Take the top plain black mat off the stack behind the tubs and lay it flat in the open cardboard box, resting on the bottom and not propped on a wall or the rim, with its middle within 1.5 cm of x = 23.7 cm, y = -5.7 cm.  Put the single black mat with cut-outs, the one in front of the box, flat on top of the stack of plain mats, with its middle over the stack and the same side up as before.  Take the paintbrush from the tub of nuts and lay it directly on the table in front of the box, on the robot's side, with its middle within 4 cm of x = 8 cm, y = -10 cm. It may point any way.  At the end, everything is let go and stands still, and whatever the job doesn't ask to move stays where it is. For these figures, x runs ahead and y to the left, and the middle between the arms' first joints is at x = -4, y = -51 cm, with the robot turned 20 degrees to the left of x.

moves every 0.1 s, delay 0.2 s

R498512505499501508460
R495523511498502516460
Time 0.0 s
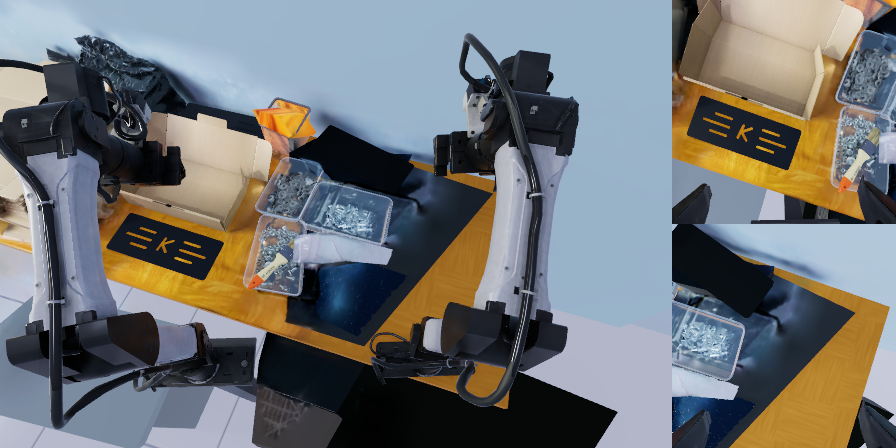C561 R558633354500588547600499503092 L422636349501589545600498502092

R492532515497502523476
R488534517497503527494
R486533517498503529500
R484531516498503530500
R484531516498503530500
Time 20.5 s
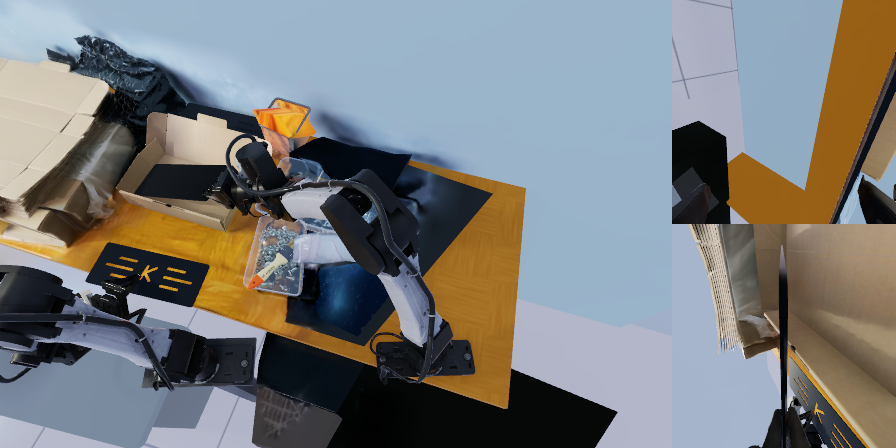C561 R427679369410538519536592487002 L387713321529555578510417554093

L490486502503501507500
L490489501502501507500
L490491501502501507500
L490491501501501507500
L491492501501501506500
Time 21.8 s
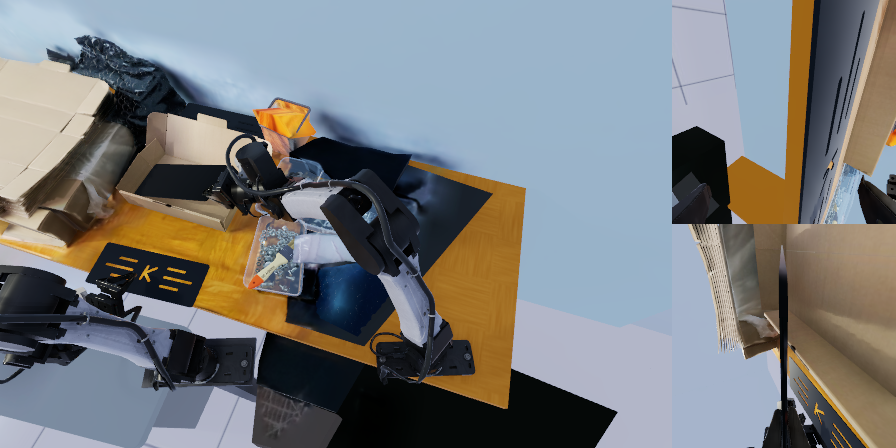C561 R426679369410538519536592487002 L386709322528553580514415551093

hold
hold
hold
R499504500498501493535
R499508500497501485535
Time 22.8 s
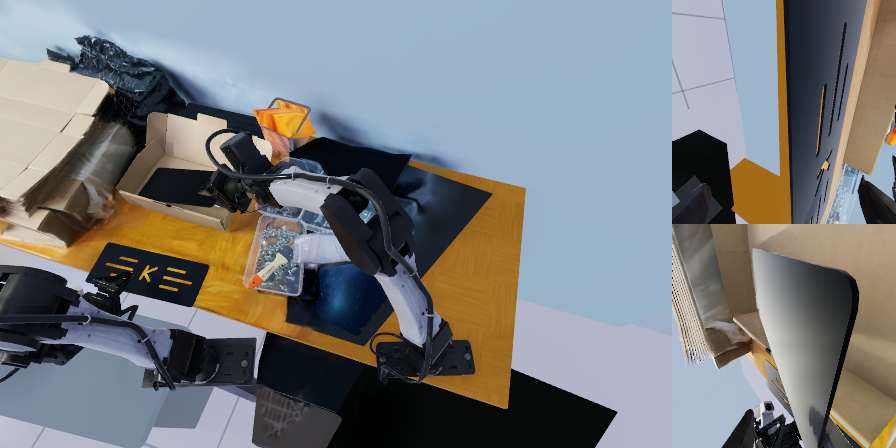C561 R427682369421559516556580480036 L385708322527553580516415551093

R501510502500501480500
R502510502499500480500
R502510501498500480500
R505506501499500482500
R507502500500500484500
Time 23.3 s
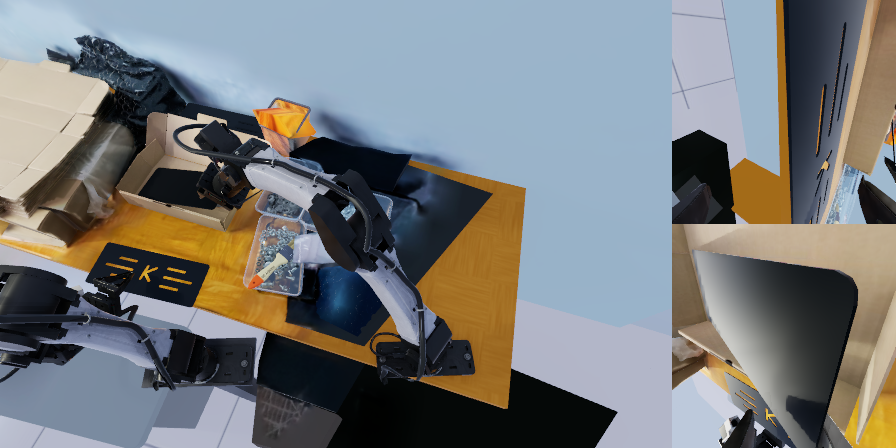C561 R428686368443582512578558475036 L385708322527553580516415551093

R512484499501500490500
R516469498502500496500
R520456496
R524445494
R516445498505500503500
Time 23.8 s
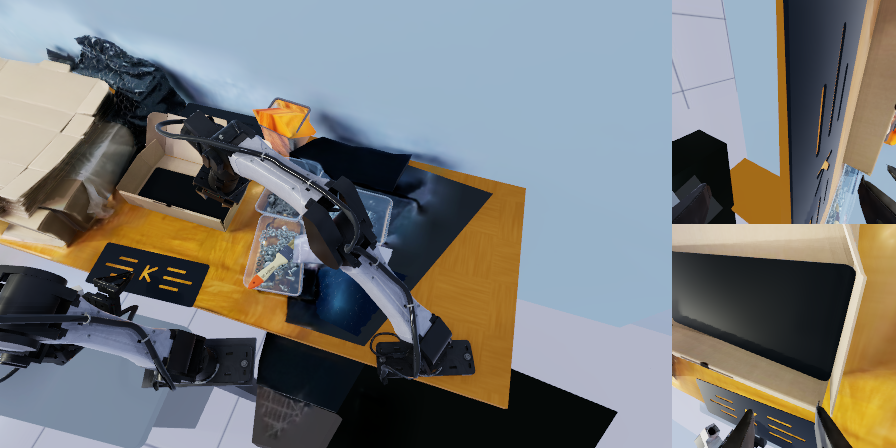C561 R432684367459591507587541474036 L385708322527553580516415551093

R509452503506501505500
R507469503504501504500
R507483502
R507486501
R507486501
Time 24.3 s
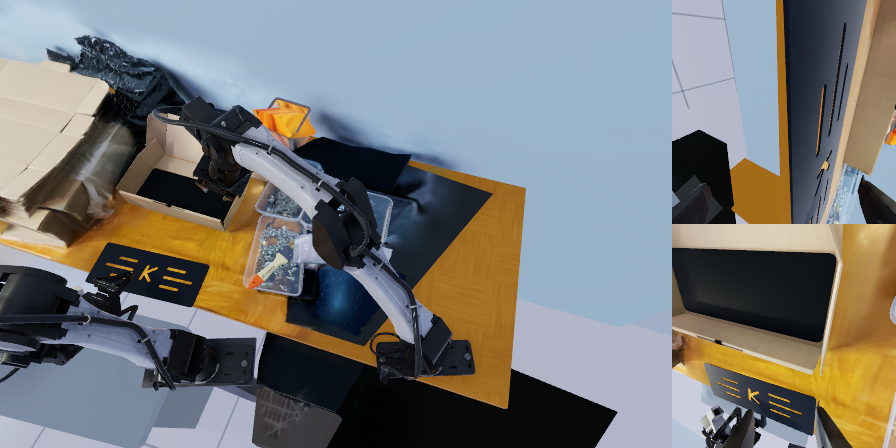C561 R435674365459591508588542476036 L385708322527553580516415551093

R507486501
R507486501
R507486501
R507486501
R507486501
R507486501
R507486501
R507486501
R522485499503501499500 L501499502499498500460
R537484498505500497500 L503497504499496500460
R550481497506500496500 L505495505500495499460
R541479499506500497500 L510496505500496496460
R541481498506499497500 L511498505500496495460
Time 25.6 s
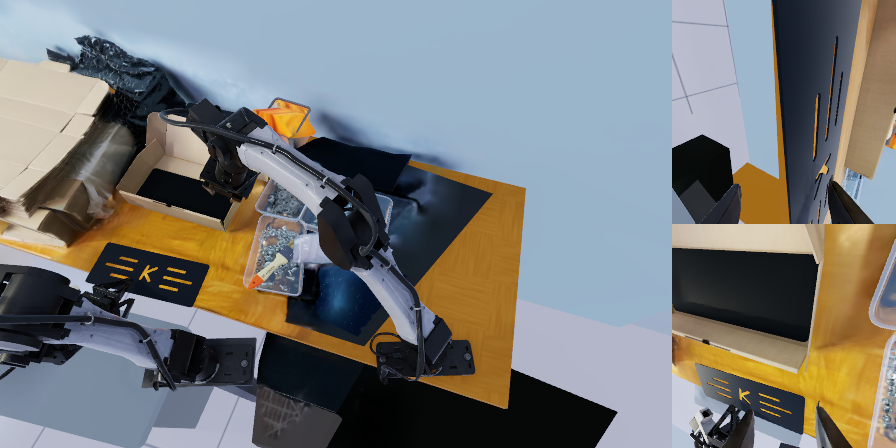C561 R440674364461592508589540477036 L383708322524554581518416551047

R544488496506499496500 L512498506500496496480
R551491495506499494500 L513502505497497498491
R541489497506499495500 L513505502495499498493
R541488497506499496500 L512506500495500497493
R544490495506498495500 L511506500497500498494
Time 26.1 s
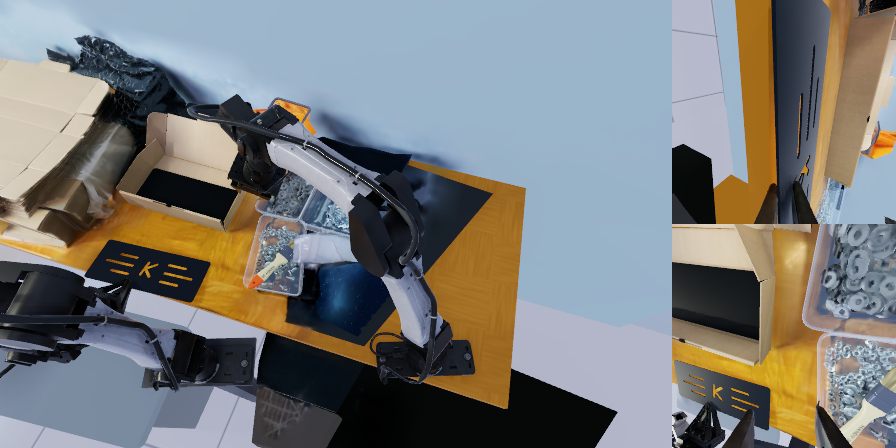C561 R456670363465593513591537480036 L384703325518549585511413547008

R551492494506499494500 L512505500498500498494
R541490496506499496500 L512506500497501498494
R541490495506499496500 L511505499498501497495
R544493494506498495500 L511504499499502497495
R551494493505498494500 L510503499500502497495
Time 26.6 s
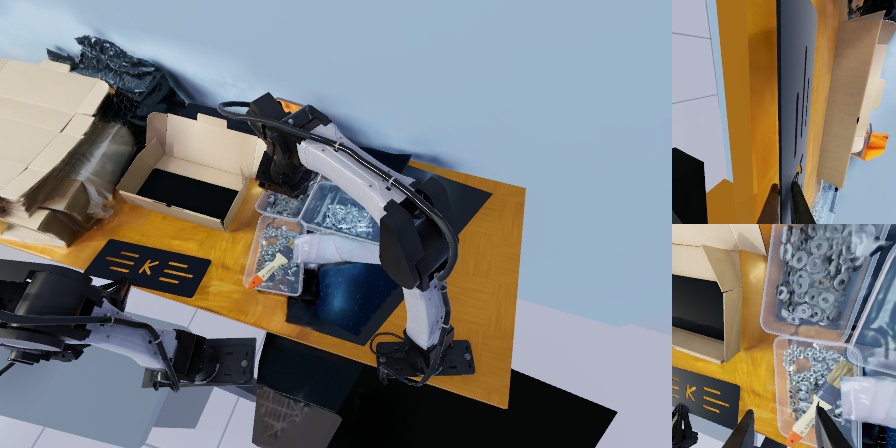C561 R471668362470593518593533485036 L384701325517546587510411545006

R540494495505499495500 L509504499
R540494494505498495500 L507504499499502499497
R544496492505498494500 L507504498500502499497
R551496492505498493500 L506502498500502499497
R541495493505499495500 L505504498
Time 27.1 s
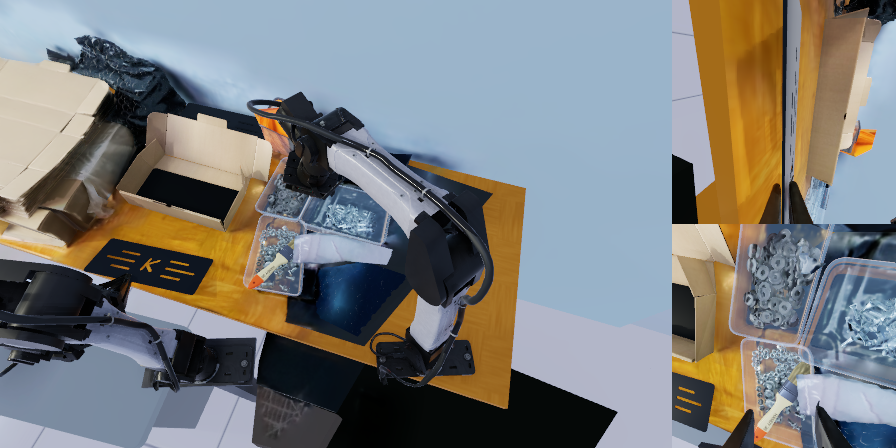C561 R483666361473594522595530488036 L385699326518542589508409541004

R540496492505498494500 L504504498500502499498
R543499490504498494500 L503502499501502499499
R550499490504498493500 L503500500502502499499
R540498491504498494500 L502500500
R539498489504497494500 L501491505503500499499
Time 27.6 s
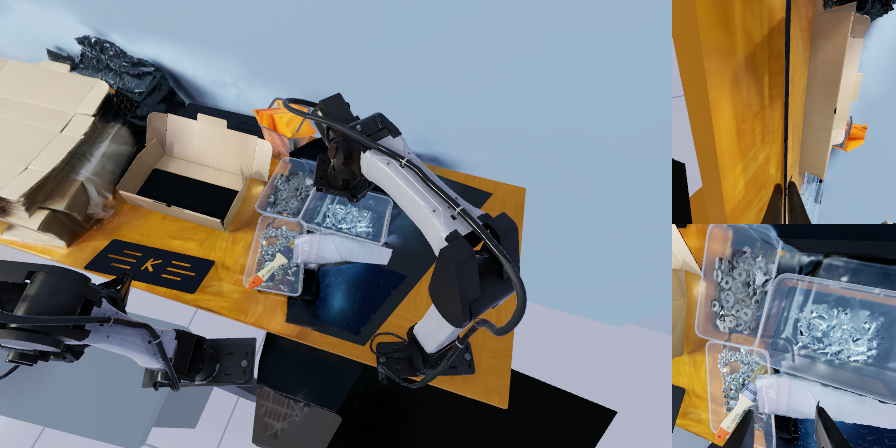C561 R501664360479594528597524491036 L387697326520538591507407537002

R543500488503497493500 L502483510503498499499
R550500488503498493500 L503475515503497499499
R539500488503498494500 L506477513502497497499
R537499487503497493500 L512479514501497491499
R540498486502496493500 L513480514501497490499
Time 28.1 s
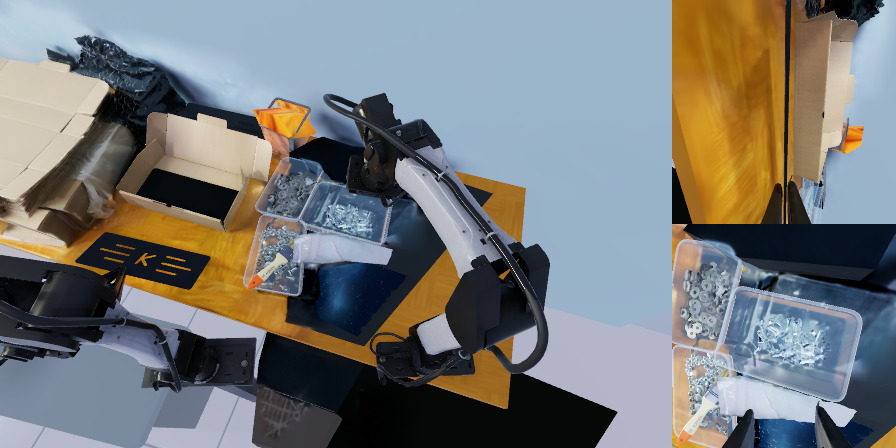C561 R517661360484593534598519494036 L385691328516537591513407535002

R547496486502497493500 L514476517501496491499
R535497487502497494500 L513482513501497491499
R538488487503496494500 L515477516500496488499
R547479486503495493500 L514472519499495488499
R546469488504495493500 L513479515499496489499
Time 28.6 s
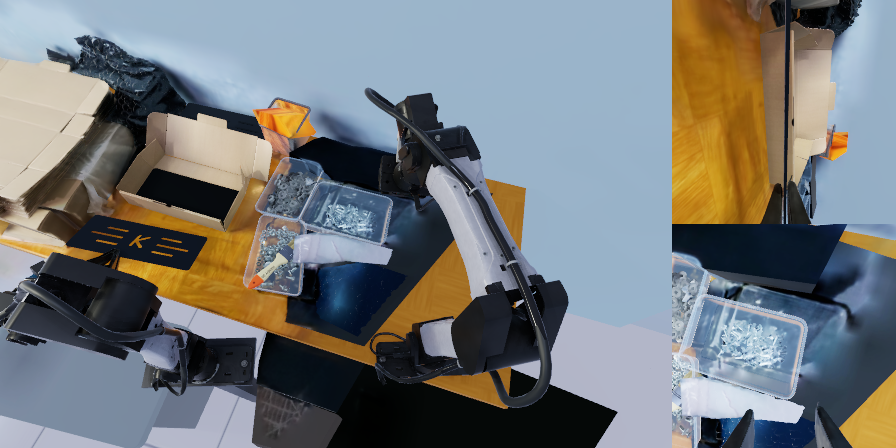C561 R532658358490592539599512496036 L386680334512535593513407534002

R534460493507494494500 L510494507497496488499
R523461494507493496500 L507509502496497488499
R516471494505495497500 L506510501497498492499
R513476495504495498500 L506509501498499495499
R511480495502496499500 L506509501498500496499
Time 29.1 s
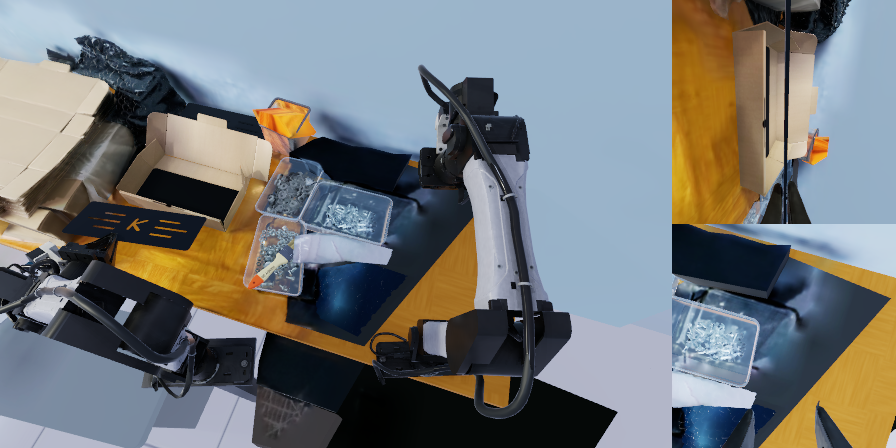C561 R549646356498590543600503499036 L388672338510534594506406533002

R511482496502497499500 L507509501498501496499
R508487497 L506509501498501497499
R506490496 L506509501498501497499
R504492496 L506508501498501497499
R503493496500499501500 L506508501498501497499
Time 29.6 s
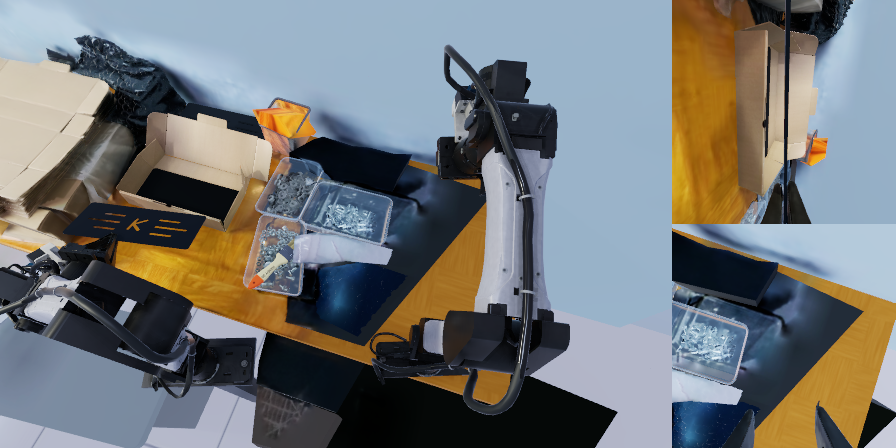C561 R555638355500589546600499502036 L388672338510534594505406533002

R503494496 L506508501498501498499
R503494496 L505508501
R503494496501499501500 L505508501
R501496497 L505508501
R500498496 L505508501
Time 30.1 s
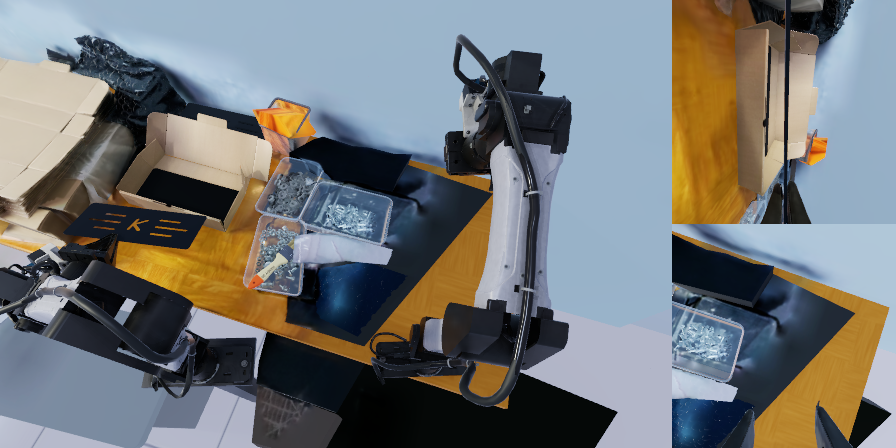C561 R557634355501589547600497503036 L388672338510534594504406534002

R499500496 L505508501
R498500496 L505508501
R498501496 L504507500
R498501496 L503505500
R498501496 L502504500
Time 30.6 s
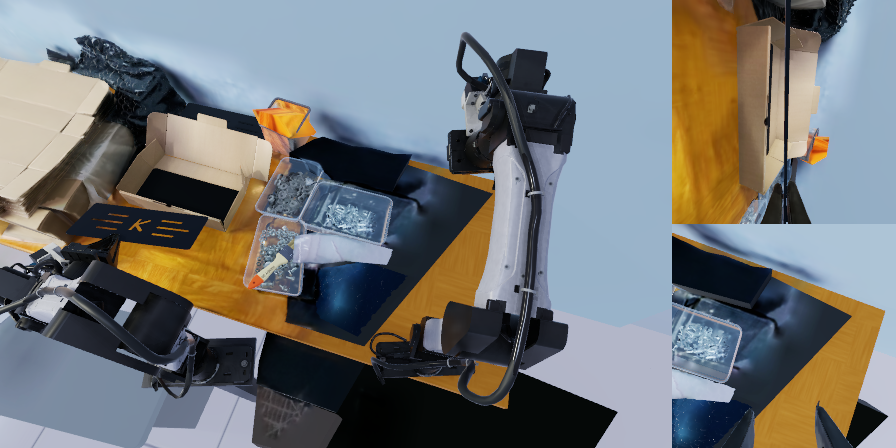C561 R558633355501588547600497504036 L388673338511535593504406534002

R498501496 L502504500
R498501496 L502504500
R498501496 L502504500
R498501497 L502504500
R499500497 L502503500
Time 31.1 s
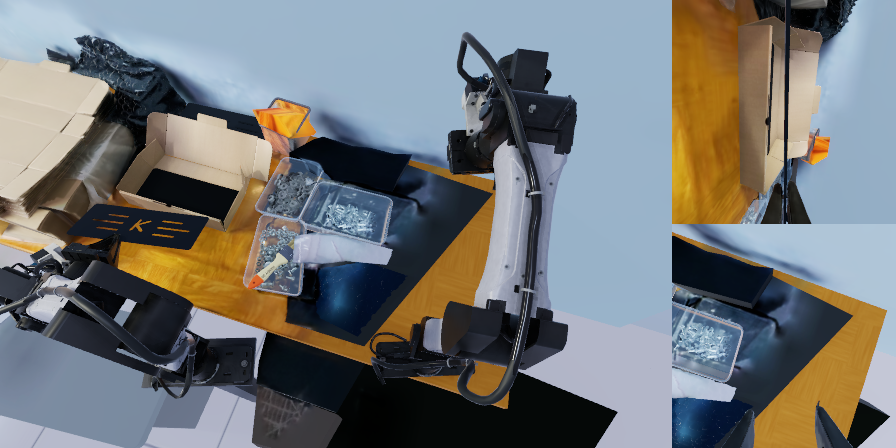C561 R558633355500588547600498504036 L389673338511535593504406535002

R499500497 L501502500
R500500497
R500500498
R500500498
R500500498
R500500498
R500500498
R500500498
R500500498
R500500498
hold
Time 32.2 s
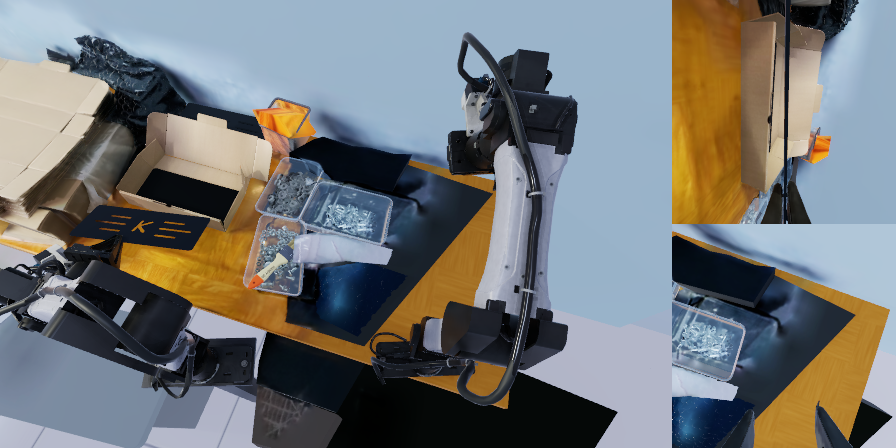C561 R557633355499588547600498504036 L389674338512535593503406535002

hold
R500502500
R500502500
R500502500 L512498508
L525495515500502499499
R500502500 L536491519499501496499
L523491512499499495499
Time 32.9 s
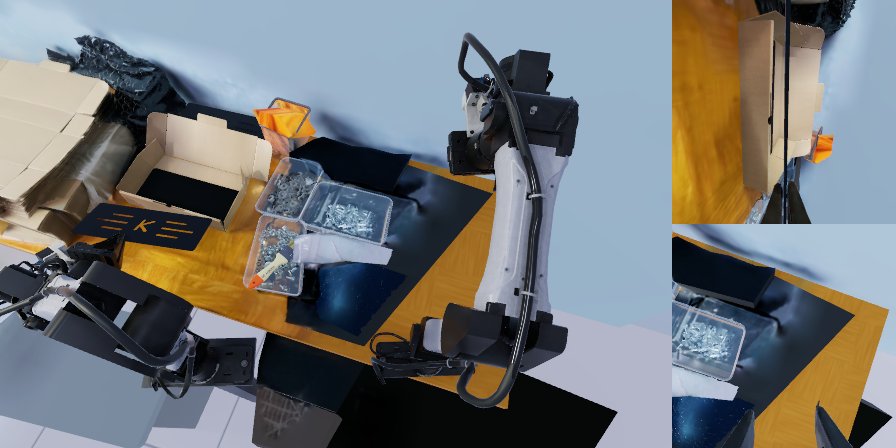C561 R557633354500588547600498504036 L391675340513535593507406534002

L522494512497497494499
L525495515497498494499
L532493519498499495499
L519494512498496495499
L518496512497495495499
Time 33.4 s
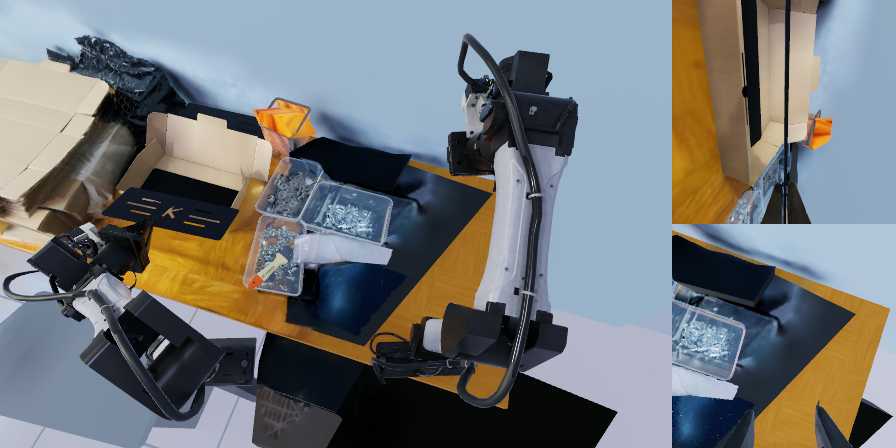C561 R557633354499588547600499504036 L406672348519535592509406533002

L521495515497496496499
L528492519498497497499
L515494513498495497499
L515495513497494497499
L519494515498495498499
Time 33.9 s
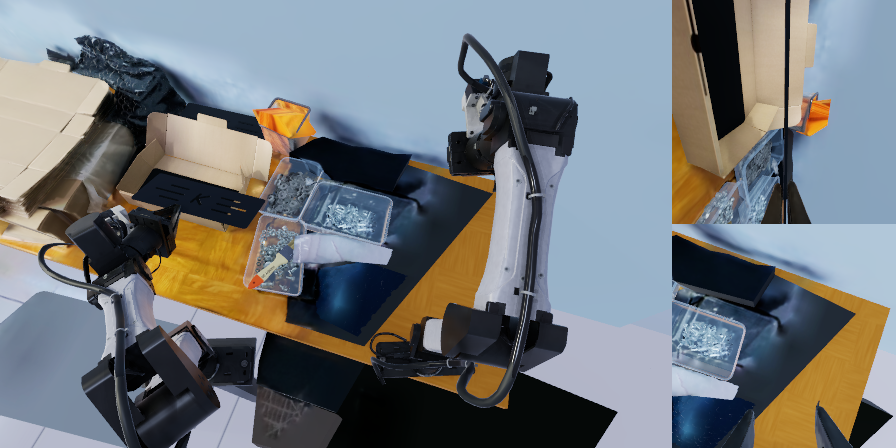C561 R557633354499588547600499504036 L419670355525535590509406534002

L527491518499496499499
L514492513500494499499
L514491512500493499499
L519490513500495499499
L528489515501497499499
